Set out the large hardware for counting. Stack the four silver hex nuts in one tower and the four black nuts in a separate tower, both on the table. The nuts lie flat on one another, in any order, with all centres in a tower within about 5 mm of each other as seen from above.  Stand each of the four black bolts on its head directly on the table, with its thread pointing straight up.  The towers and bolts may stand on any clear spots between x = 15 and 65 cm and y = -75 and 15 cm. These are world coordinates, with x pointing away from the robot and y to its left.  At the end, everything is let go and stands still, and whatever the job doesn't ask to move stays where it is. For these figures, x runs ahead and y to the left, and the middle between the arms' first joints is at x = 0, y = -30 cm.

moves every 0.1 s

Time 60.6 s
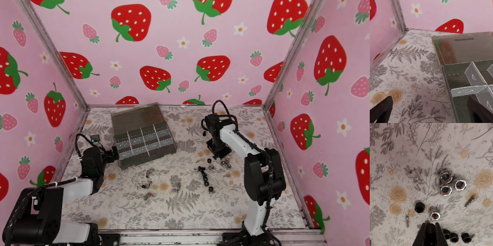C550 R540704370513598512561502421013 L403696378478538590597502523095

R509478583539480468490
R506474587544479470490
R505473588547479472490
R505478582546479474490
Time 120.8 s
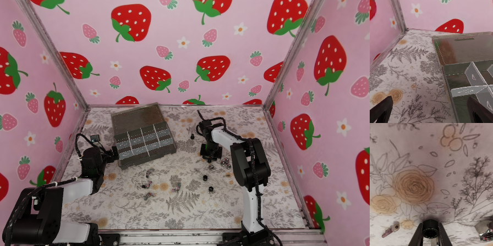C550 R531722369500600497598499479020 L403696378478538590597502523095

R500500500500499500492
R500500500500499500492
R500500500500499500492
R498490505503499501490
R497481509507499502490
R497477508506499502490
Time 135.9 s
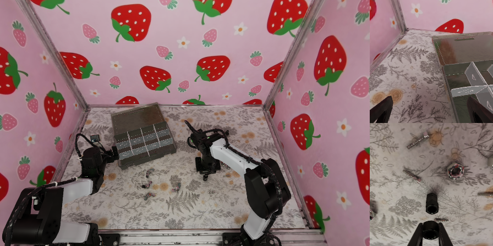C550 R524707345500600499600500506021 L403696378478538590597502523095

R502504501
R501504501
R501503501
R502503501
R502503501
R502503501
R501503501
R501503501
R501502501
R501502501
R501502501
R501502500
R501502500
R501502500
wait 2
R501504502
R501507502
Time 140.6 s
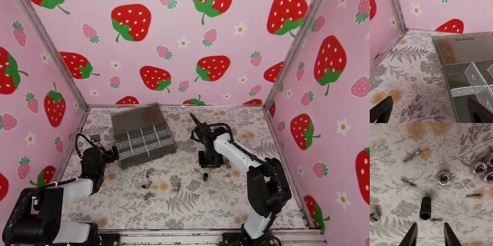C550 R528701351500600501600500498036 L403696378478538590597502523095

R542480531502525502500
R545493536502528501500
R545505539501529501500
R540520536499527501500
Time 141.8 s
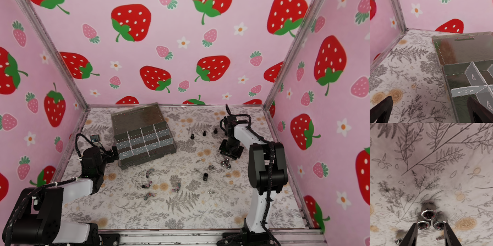C550 R554715369500600497587498451036 L403696378478538590597502523095

R497500500
R497501500
R497501500
R497500500
R497500499
R497500499
R497501499
R497501499
R497500499
R497500499
R497500499
R497500499
R497500499
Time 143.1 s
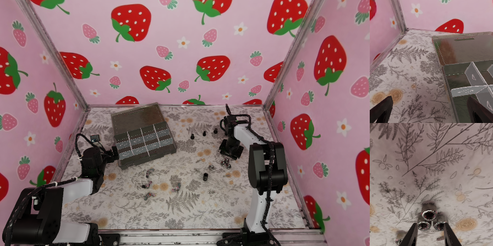C550 R554715369500600498587498451036 L403696378478538590597502523095

R497500499
R498500499
hold
R499503499500498501500
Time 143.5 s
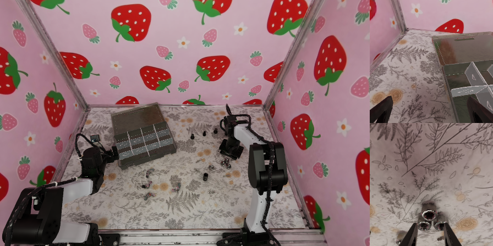C550 R554715369500600498586498450036 L403696378478538590597502523095

R498506499500495501500
R498507499500494501500
R498508501500495501500
R498508502501496501500
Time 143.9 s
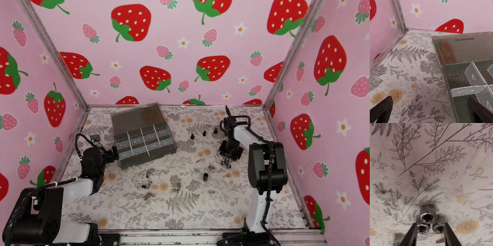C550 R554717369500600497587498452036 L403696378478538590597502523095

R498508502501497501500
R498508501
R498508502
R498507502
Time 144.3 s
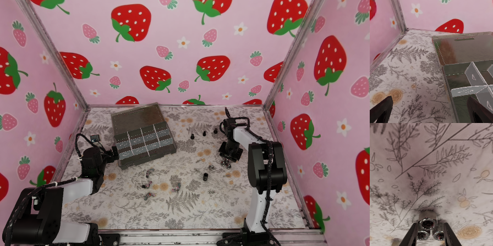C550 R554719368500600497588498452036 L403696378478538590597502523095

R498506502
R498505502
R499505502
R499506501
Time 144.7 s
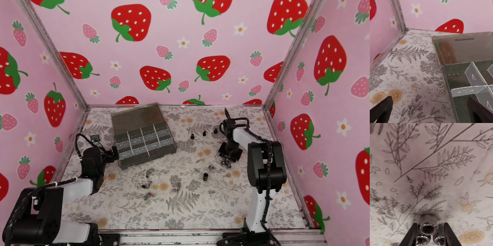C550 R554721369500600498588499452036 L403696378478538590597502523095

R499504501
R498503501
R498501501
R498501501
R498501501
R498501501
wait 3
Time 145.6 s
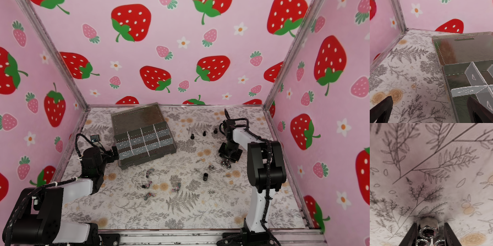C550 R554722369500600498588499452036 L403696378478538590597502523095

R499501500500498500480
R499500500500498500480
R500500500500499500489
R500500500500499500491
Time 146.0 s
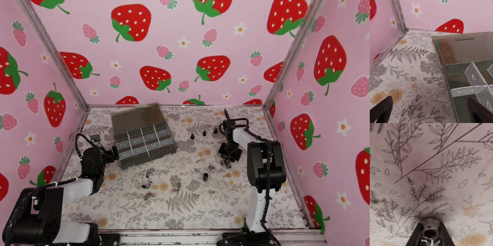C550 R553722369500600498588499453024 L403696378478538590597502523095

R500500500500500500491
R500500500500500500492
R499490505503500500490
R499481510506500501490
R500477510505500501490
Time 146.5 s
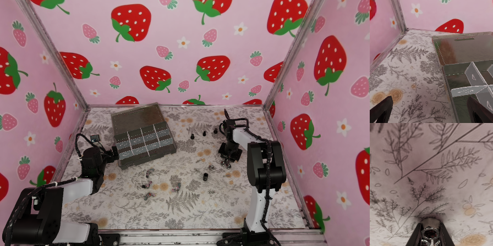C550 R553722369500600498589499454024 L403696378478538590597502523095

R501474510505500501490
R500463508504499500490
R500456502
R495451497502494500490
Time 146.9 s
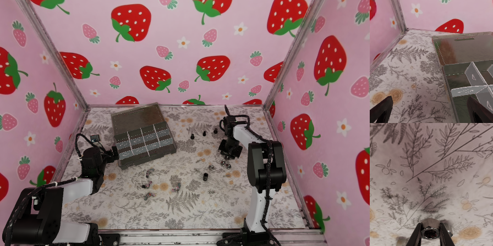C550 R553716371500600499589500454024 L403696378478538590597502523095

R490450493503490500490
R480459491503481500490
R471468488503474500490
R465477486503468500490
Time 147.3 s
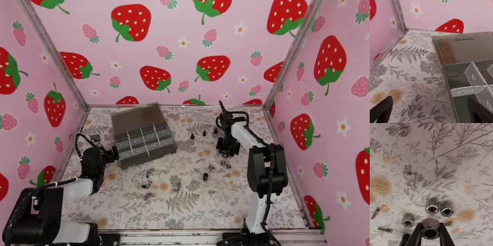C550 R549709369500600499594500467024 L403696378478538590597502523095

R463481486504465500490
R465484486504465500490
R467487485504466500490
R475497487502472500490
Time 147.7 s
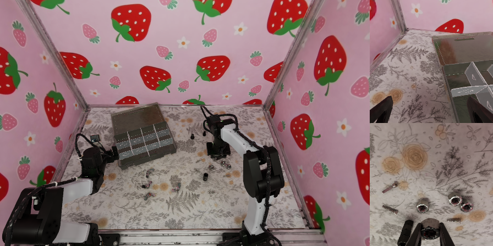C550 R536707363500600499600500506024 L403696378478538590597502523095

R482505488501478500490
R491511493501486500490
R495514497501492500490
R498511500501496500490
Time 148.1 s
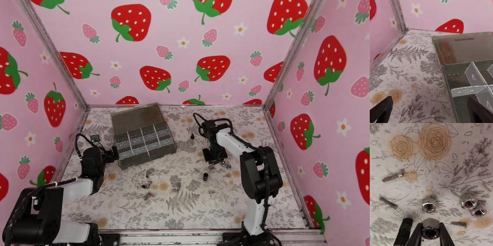C550 R533712359501600497598500520024 L403696378478538590597502523095

R498508500
R498505500
R498502500
R498499501
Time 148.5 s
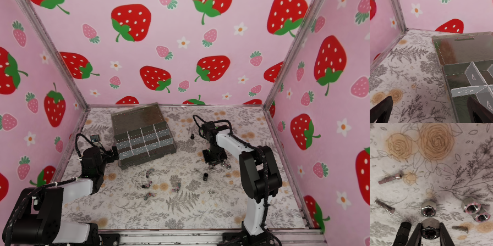C550 R533714359501600497598500520024 L403696378478538590597502523095

R498499500
R498499500
R498499500
R498499499
R498498500
R498499500
R498499500
R498498499
R498498499
R498499500
R498499499
R498499499
R498499499
R498499499
R498498499
R498498500
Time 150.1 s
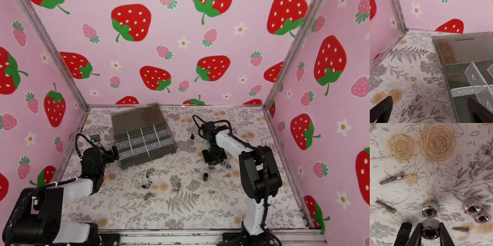C550 R533714359501600498598500521024 L403696378478538590597502523095

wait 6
R500501500
R499504499
R499507499
R500510499
R501508500
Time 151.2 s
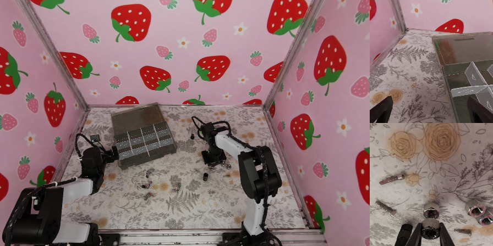C550 R532715359501600498598500522024 L403696378478538590597502523095

R501507501
R500507501
R501509500
R501510499
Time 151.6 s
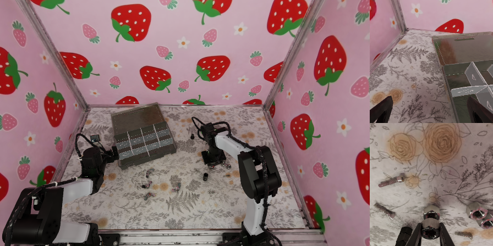C550 R532716359501600499598500522024 L403696378478538590597502523095

R501508499
R501506500
R501504500
R501504500
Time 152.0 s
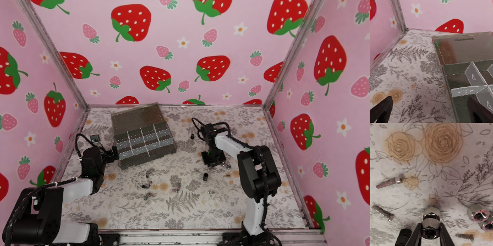C550 R532717359501600499598500522024 L403696378478538590597502523095

R501504499
R501504499
R501504499
R501504499
R501504499
R501504499
R501503499
R501503499
R501503499
R501503499
R501503499
R501503499
R501503499
R501502500
hold
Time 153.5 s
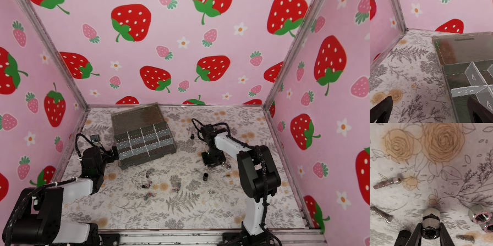C550 R532718359501600498598500522024 L403696378478538590597502523095

hold
hold
hold
R501500501500501500516
R500500501500500500516
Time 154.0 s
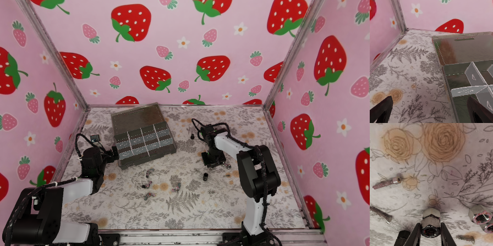C550 R532718359501600498598500522033 L403696378478538590597502523095

R499491505503500501512
R497482509506500502500
R498478509505501502500
R498474507504501502500
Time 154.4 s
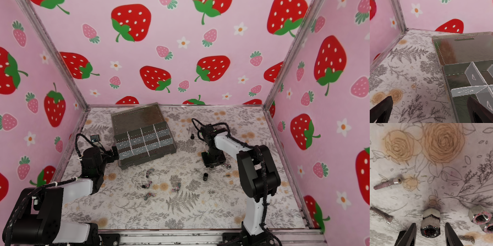C550 R532718359501600498598500522039 L403696378478538590597502523095

R500464505504500502500
R503457501503499501500
R512456503503496501500
R519458506503492501500
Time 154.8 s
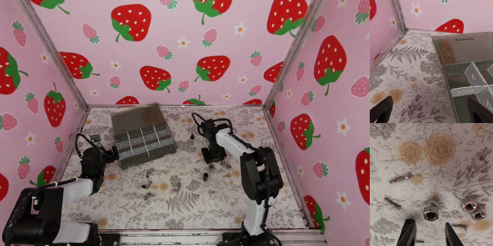C550 R532711361500600500597500523039 L403696378478538590597502523095

R530471510503488500500
R536482514503485500500
R534496513502484500500
R530507513501483500500
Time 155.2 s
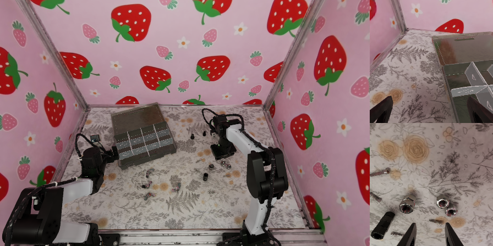C550 R544707364500600500594500533039 L403696378478538590597502523095

R520516508500486500500
R512526503498489499500
R506525498498493499500
R503518497498496500500
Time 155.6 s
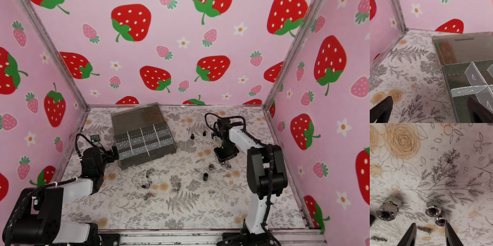C550 R548714364501600497591501542039 L403696378478538590597502523095

R503508501
R502502503
R502501502
R503500501
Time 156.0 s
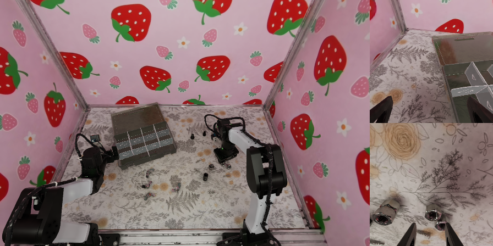C550 R547715364501600498590500543039 L403696378478538590597502523095

R503500500
R503501500
R503501500
R503500500
R503500500
R503501499
R503500500
R503500500
R503501499
R503501500
R503500499
R503500499
R503500499
R503500499
R503500499
R502500499
hold
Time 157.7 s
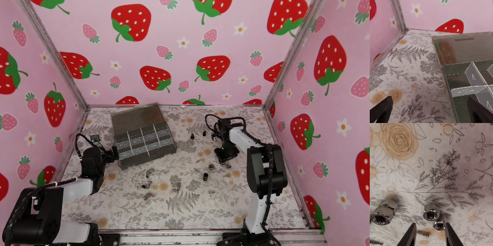C550 R548715364501600498590500543039 L403696378478538590597502523095

hold
hold
R501503499500501500500
R501506499500502500500
R501507500
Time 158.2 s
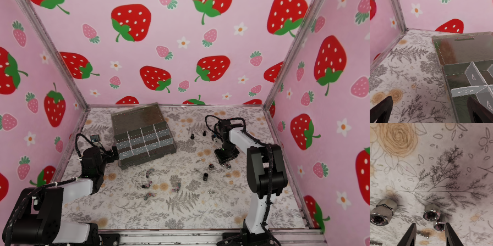C550 R548716364501600497590501543039 L403696378478538590597502523095

R500507502
R500508503
R500508502
R500509502
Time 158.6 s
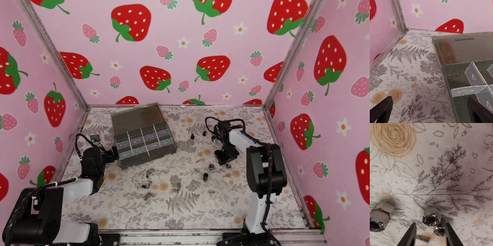C550 R548718363501600497590501543039 L403696378478538590597502523095

R500509503
R500507503
R500506503
R500505502
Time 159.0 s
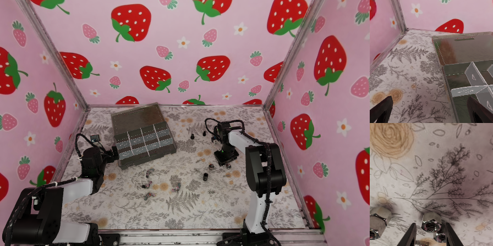C550 R548720364501600497590501543039 L403696378478538590597502523095

R500505502
R500506502
R500505502
R500503502
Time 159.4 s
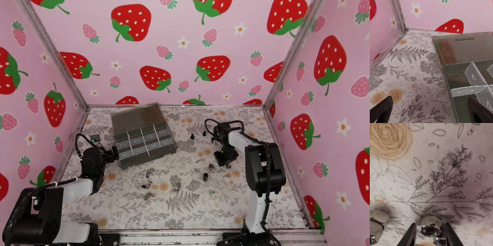C550 R548721364501600498590501543039 L403696378478538590597502523095

R500502502
hold
hold
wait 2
R500501501500502500476
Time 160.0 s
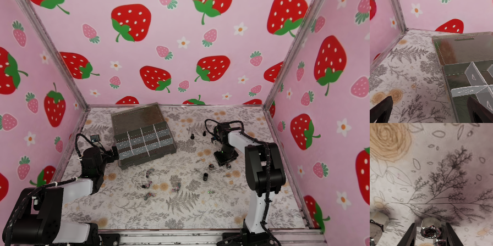C550 R548722364501600498590500543039 L403696378478538590597502523095

R500500501500502500476
R500500500500502500487
R500500500500501500491
R500500500500501500491
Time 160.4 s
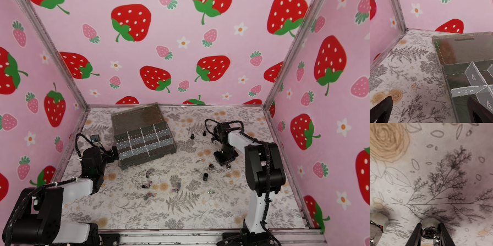C550 R548722364501600498591500542025 L403696378478538590597502523095

R500500500500501500491
R499490506503501500490
R499481511507501501490
R497477510506501501490
R496473509505501501490
R493461506504501501490
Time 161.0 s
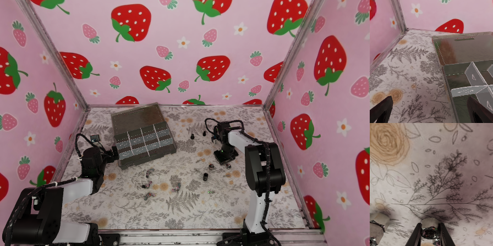C550 R548721365500600498591500541025 L403696378478538590597502523095

R490451500503501501490
R482445493502503500490
R474443487502504500490
R466453486502505501490
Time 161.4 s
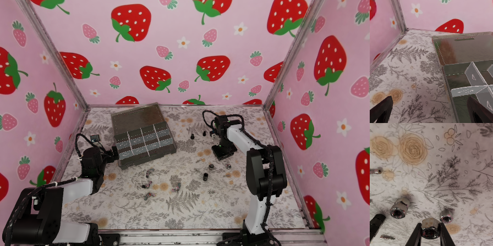C550 R544710365500600500592500539025 L403696378478538590597502523095

R464463487503506501490
R470482489502507501490
R475496492502507501490
R485506495501506500490
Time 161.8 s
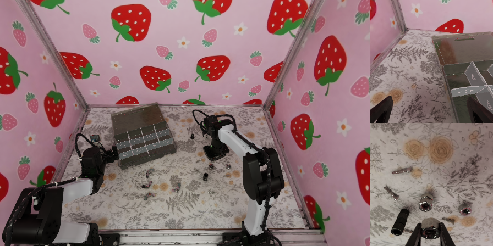C550 R534706361501600499594500535025 L403696378478538590597502523095

R493514495500504500490
R497513496499502500490
R497511498
R497505500
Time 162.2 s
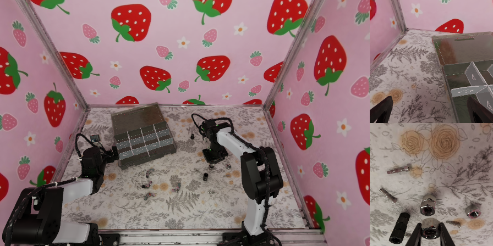C550 R534710359501600497594500533025 L403696378478538590597502523095

R497502501
R496499501
R496499500
R497499500
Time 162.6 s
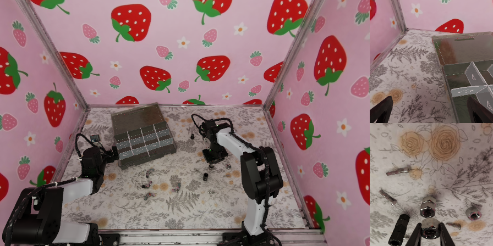C550 R533711359501600497594500533025 L403696378478538590597502523095

R497499499
R497499499
R497498499
R497498500
R497498500
R497498500
R497498500
R497498500
R497498500
R497498500
R497498500
R498498500
R499498500
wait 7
R499501500
R498504500
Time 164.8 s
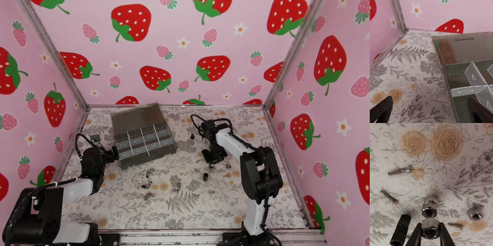C550 R533711359501600498594500533025 L403696378478538590597502523095

R499507500
R500510499
R501509499
R500508500
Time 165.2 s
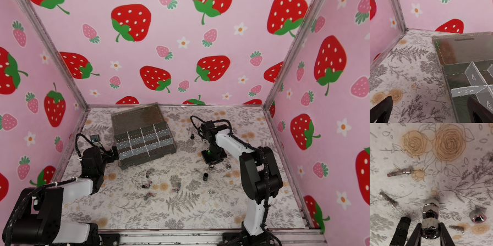C550 R533712359501600498594500533025 L403696378478538590597502523095

R500507500
R500509499
R501510498
R501509499
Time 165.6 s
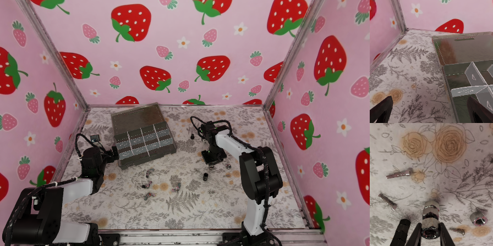C550 R532713359501600499594500533025 L403696378478538590597502523095

R501507499
R501506499
R501507498
R501506498
R501507498
R501506498
R501506498
R501507498
R501506498
R501506498
R501506498
R501506498
R501506498
R501506498
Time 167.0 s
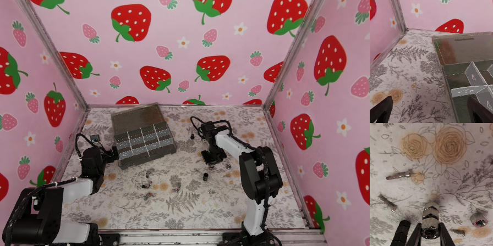C550 R532714359500600499594500533025 L403696378478538590597502523095

R501506498
R501503499
hold
hold
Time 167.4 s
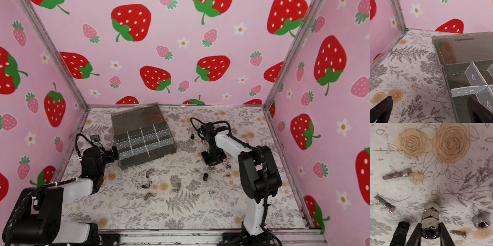C550 R533715359501600498594500533025 L403696378478538590597502523095

hold
R500500500500500499515
R500500500500500499515
R500500500500500500511
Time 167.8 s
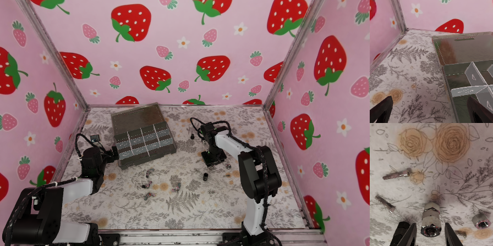C550 R532715359501600498594500533038 L403696378478538590597502523095

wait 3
R498491505503500501500
R497482509506500502500
R497478507505500502500
R498473506505500502500
R500463504504501501500
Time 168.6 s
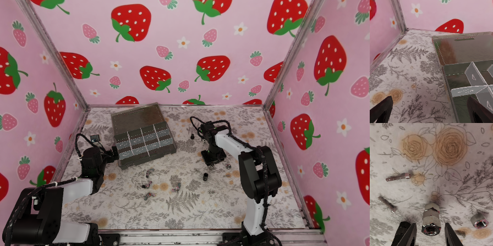C550 R532713360500600499594500533038 L403696378478538590597502523095

R503455501503501501500
R515455502503505501500
R526460502503509501500
R539475503503513501500
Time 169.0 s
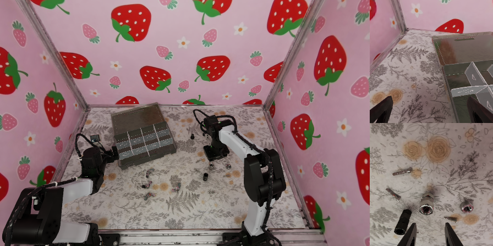C550 R536704361500600501596500529038 L403696378478538590597502523095

R546487506503516501500
R545504506502516500500
R543517503501515500500
R530525501500511500500
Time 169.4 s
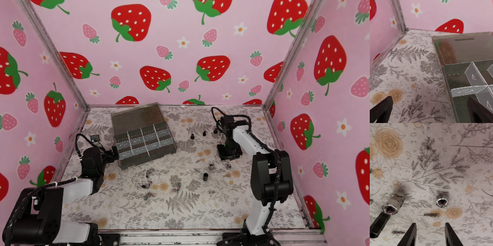C550 R550707361500600498599500512038 L403696378478538590597502523095

R521528502501507500500
R510523502501504500500
R504519500500502500500
R502509502
